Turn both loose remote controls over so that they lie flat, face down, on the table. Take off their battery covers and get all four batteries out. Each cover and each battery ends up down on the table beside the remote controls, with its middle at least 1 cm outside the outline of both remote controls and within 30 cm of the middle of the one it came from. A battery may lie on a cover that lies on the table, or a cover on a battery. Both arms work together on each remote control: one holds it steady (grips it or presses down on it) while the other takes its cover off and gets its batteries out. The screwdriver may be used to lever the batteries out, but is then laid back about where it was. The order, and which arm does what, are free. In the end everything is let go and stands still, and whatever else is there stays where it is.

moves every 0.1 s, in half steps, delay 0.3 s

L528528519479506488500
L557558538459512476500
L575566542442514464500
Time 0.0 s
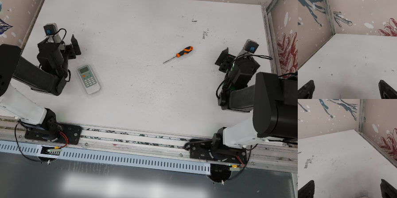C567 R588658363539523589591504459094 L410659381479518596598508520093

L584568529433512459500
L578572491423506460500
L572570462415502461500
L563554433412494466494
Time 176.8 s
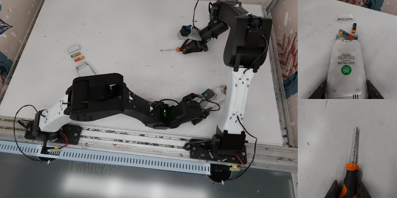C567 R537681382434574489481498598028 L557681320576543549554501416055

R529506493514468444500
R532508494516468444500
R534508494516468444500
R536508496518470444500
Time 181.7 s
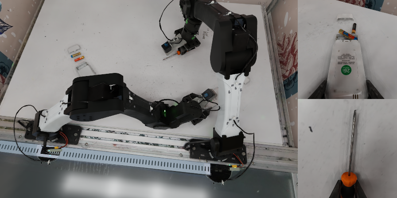C567 R535683380490599497450497586023 L557681320576543549554501416055

R505500493
R505500493
R505460493
R507420491
R524398479494524501500
R541390469496548500500
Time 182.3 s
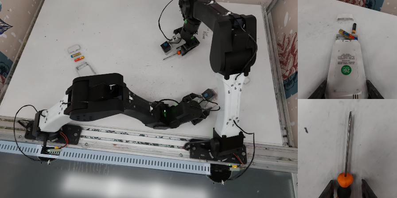C567 R534682381489599498449496586039 L557681320576543549554501416055

R562410447492572499500
R575424437492588501500
R581442434494596501495
R576454439494598501495
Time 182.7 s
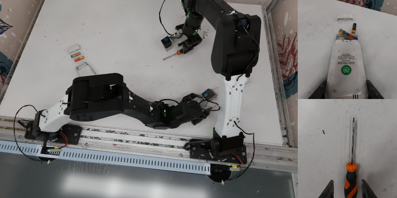C567 R536674377490599494458501591039 L557681320576543549554501416055

R569456448498598500494
R567458456500600500500
R567458456500600500500
R569458454500600500500
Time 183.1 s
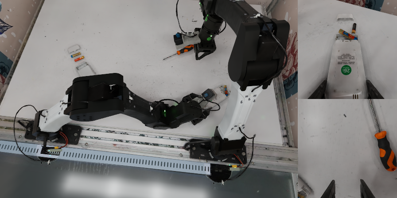C567 R549668364490599490502510599034 L557681320576543549554501416055

R569460454500600500495
R567462452500600500495
R567462450500600500495
R567462448498598498500
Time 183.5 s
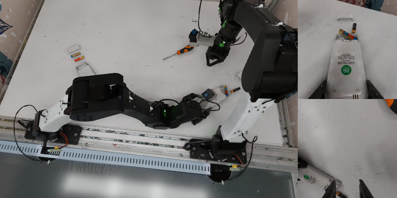C567 R561665355489599491548513587031 L557681320576543549554501416055

R564468446498596498500
R560472445496592500500
R537500450498576500500
R515522458500558500500
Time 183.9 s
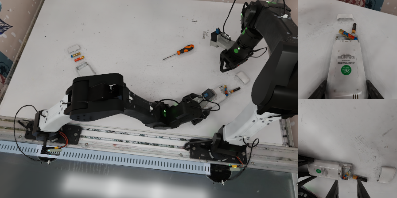C567 R572662345488599493584514553026 L557681320576543549554501416055

R495538476504536500500
R492540501510522499500
R498530520514512498500
R501522528516508498500
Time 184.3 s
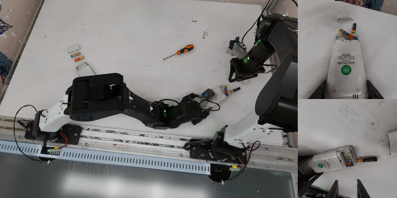C567 R578663335486599492597516521026 L557681320576543549554501416055

R506506532516504498500
R505498528514504498500
R505492526512502499500
R502492520510502499500
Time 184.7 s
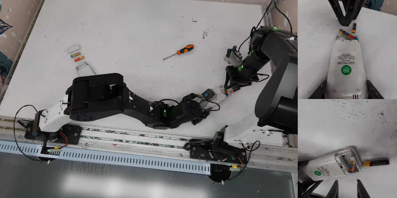C567 R577671332485598491598516513026 L557681320576543549554501416055

R502492518508502499500
R502490516508502501500
R502490516508502501500
R502490516508502501500
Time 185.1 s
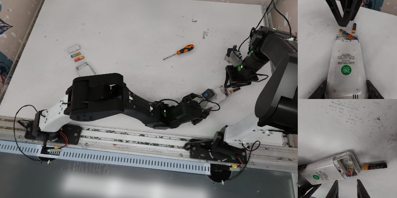C567 R577672333486599493598514512026 L557681320576543549554501416055

R502490516508502501500
R502490516508502501500
R502490516508502499500
R504490514508502499500
R504490514506500499500
R503490512506500499500
R503490512506500499500
R503490512506500499500
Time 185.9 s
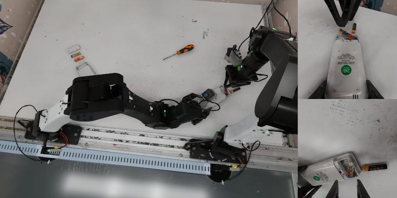C567 R577672334486599494598515512026 L557681320576543549554501416055

R503490512506500499500
R503490512506500499500
R503490512506500499500
R503492510
R503492508
R502494504
R502496504
R502496504
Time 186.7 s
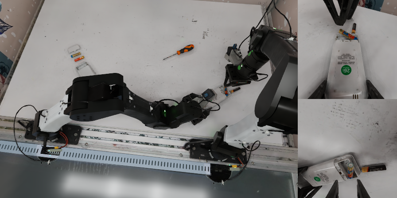C567 R577672335486599496598515512026 L557681320576543549554501416055

R502496502
R502496502
R502496502
R502496502
R502496502
R502496502
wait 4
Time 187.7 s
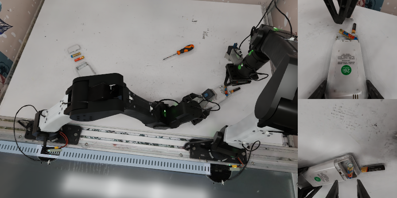C567 R577671335486599497598514512026 L557681320576543549554501416055

R500510500
R500518500
R502522500
R500522496
R499528492496498500495
R497532490494496501495
R497536488494496503500
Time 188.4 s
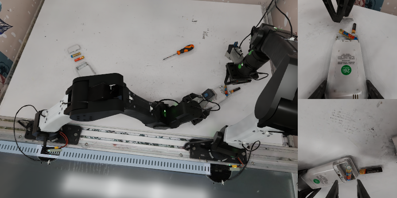C567 R578671337487599499598513513026 L557681320576543549554501416055

R497538488492498503500
R499534488492498503500
R497530488492498503500
R497524488492500503500
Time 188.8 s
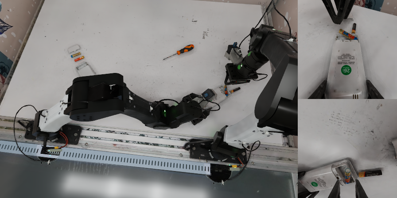C567 R578673337487599500598513514022 L557681320576543549554501416055

R494524487492500503500
R494524485490500503500
R494524485490500503500
R494524485490500503500
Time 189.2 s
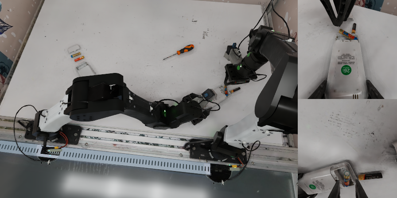C567 R578674338487599501598513515022 L557681320576543549554501416055

R496524484490500503500
R496524484490500503500
R496524484490500503500
R494522485490500503500
R494522485490500503500
R494520487492500503500
R497516488494500501500
R497514488494500501500
R497514488494500501500
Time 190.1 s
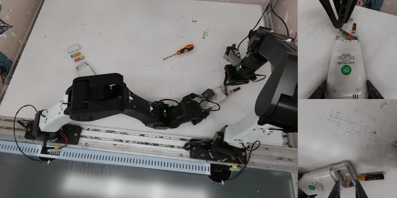C567 R578675337487599499598513515021 L557681320576543549554501416055

R497514488
R499514488
R499514488
R499512490
R497512490
R497512490
R499512490
R499512490
R499512490
R499512490
R498516486
R498520482
R498518484
R499512490
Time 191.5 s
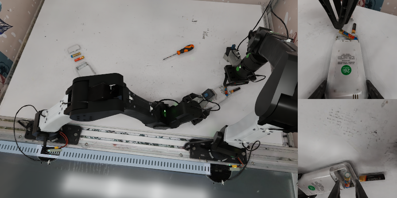C567 R578675337487599499598513515021 L557681320576543549554501416055

R500508496
R500506496
R499506494
R499506494
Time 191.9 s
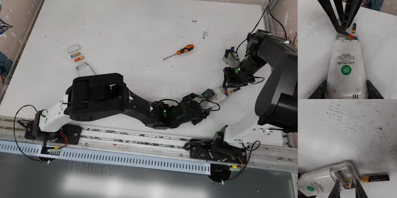C567 R577677335486599498598514514021 L557681320576543549554501416055

R499508494
R499506494
R499506494
R501506494
R499506494
R499506494
R499506494
R501512494
R502518496
R500522496
R500518496
R502512496
R502508498
R500508496
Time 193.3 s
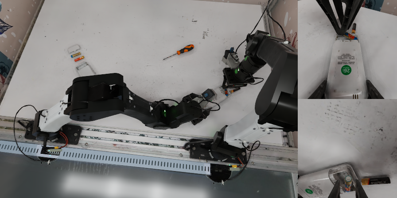C567 R577678335486599498598514514021 L557681320576543549554501416055

R500508496
R499508494
R501506494
R499508494
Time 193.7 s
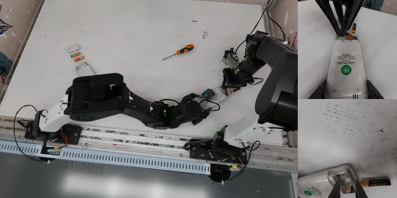C567 R577678336486599498598514514021 L557681320576543549554501416055

R499506494
R499506494
R499506494
R499506494
R501506494
R501506494496500500495
R499506494498500500495
R500504496498500500492
R500504496498500500492
R502502498498500500494
R500502496498500500495
R500502496
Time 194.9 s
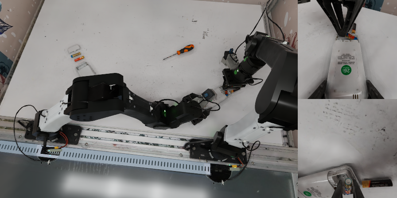C567 R577679335486599497598514514013 L557681320576543549554501416055

R500502496
R500502496
R500502496
R500502496
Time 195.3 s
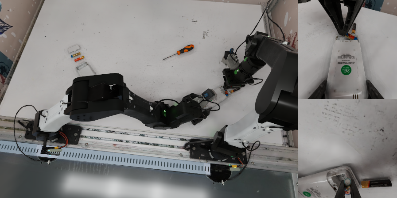C567 R577679335486599498598514514009 L557681320576543549554501416055

R502502496
R502502496
R502502496
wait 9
R498494502
R499486508
R502466518496500500500
R507446525492500499500
R522452548479502496500
R529466563473502495500 L496510498
R527482557477502495500 L491518495497502508490
R518500536477502495500 L494514497499502506490
R510504515477500497500 L494510499
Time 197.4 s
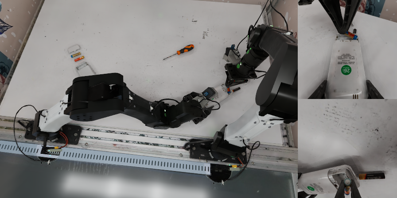C567 R578675336485598489598516513009 L558679321577539550555499416055

R508506521481500496500 L496506498
R506510517490500497500 L496506498
R501508510494502497500 L496506498
R499504506 L496506498
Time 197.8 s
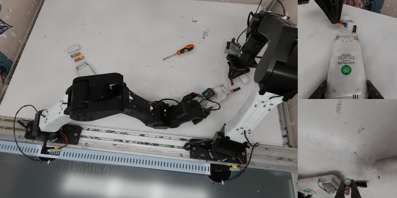C567 R583677346488597478598515511009 L558680320576542550554500416055

R497506508 L496506498
R497508508 L496506498
R495510509 L496506500
R495510509 L496506500
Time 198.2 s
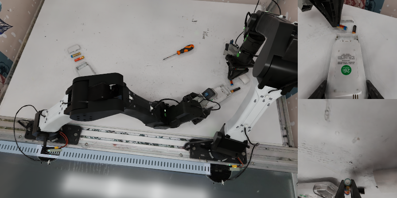C567 R584681347489595472598515511009 L558680320576542549554500416055

R495510509 L496504500
R497506510 L496504498
R497502510 L496504500
R497502510 L498504500
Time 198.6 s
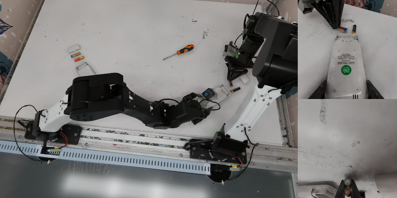C567 R584682346489595472598515510009 L558681320576542549554500416055

R497502510
R497504510
R497504510
R497502510
R497502510
R497502510
R497502510
R497502510
R497502510
R499502508
R499502508
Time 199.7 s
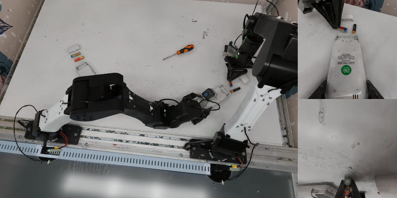C567 R584682346489595472598514510009 L558681320576542549554500416055

R499502508
R499502508
R499502508504500502512 L498500500500500502518
R499502508504500502512 L498500500500500500518
R499502508504500502509 L500500500500500500513
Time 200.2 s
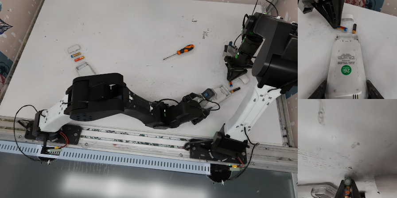C567 R584682346490595471599513510009 L558681320576542549554501416055

R507504509
R507504509
R507504509
R509480509 L496476496
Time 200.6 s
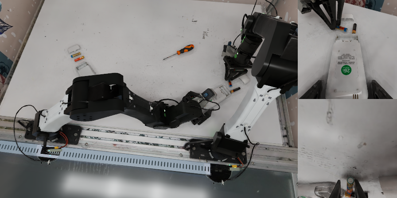C567 R583682346488595471598515510019 L557681320576542549554501416071

R509456509 L491452495
R513428513 L487426493
R517404508 L485400490
R528386503 L489370489
R538378498494500501500 L488360487
R528410483490498501500 L489398491
R514450466484498504500 L491436495
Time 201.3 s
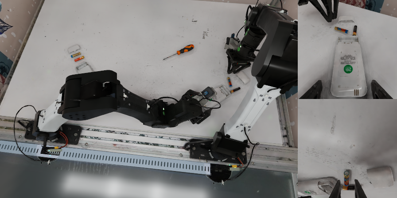C567 R585675352490597476599513511020 L556675320575544549554501416071

R499480454481498506500 L496464498
R498486464484498504500 L498472500
R501484474490498503500 L502466500
R503482477494498501500 L504462500
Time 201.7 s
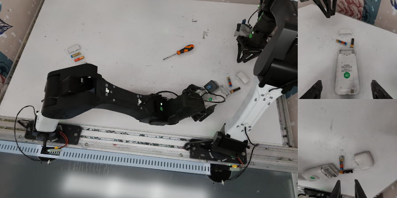C567 R589664355490597478599512510020 L554664318576543548553501415071

R504482479494498501500 L504462502
R504484479494498501500 L504460502499498494500
R504482479494498501500 L506460499499498494500
R504482479494498501500 L506460499501498494500
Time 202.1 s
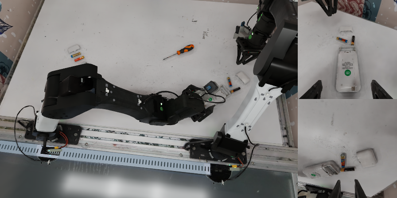C567 R589664354489596476599514510020 L554665318575545548553502415071

R504482479494498501500 L506458501501498492500
R504482479 L508456501501498492500
R504482479 L508456501501498492500
R504484483 L508456501501498492500
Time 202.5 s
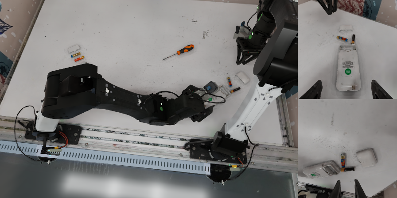C567 R589664354489596476599514510020 L553665318575546548553502415071

R503486490 L508456501501498492500
R501488494 L508456501501498492500
R502490498 L506458501501498492500
R502490498 L504462502499498492500
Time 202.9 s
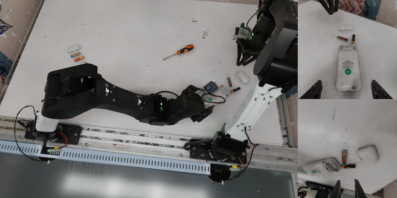C567 R588663352489596473598515511020 L553665318575546548553503415071

R502490500 L502472500499498494500
R502490500 L502482500
R502490500 L500488500
R502490500 L500488500
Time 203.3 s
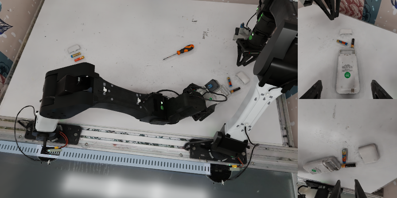C567 R588663352489595472598515511020 L554662318576544549553502415071

R502490500 L500488500
R502492500 L500488500
R502492500 L500488500
R502492500 L500488500
R502492500 L500488500
R502492500 L500488500
R502492500 L500490500
R502492500 L500494500
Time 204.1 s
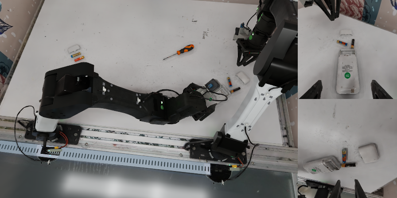C567 R588663352489595472598515511020 L554662318575544549554501416071

R502492500
R502494500
R500494500
hold
